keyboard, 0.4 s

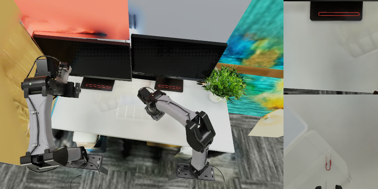R 103 889 381, 15 98 14, 66 1 -75, 17. L -329 661 409, 2 88 48, 100 2 -8, 91. Camera 966, 2 86 51, 100 -2 0

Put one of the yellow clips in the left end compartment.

R> d46 r5 w1 k2 q16 l1
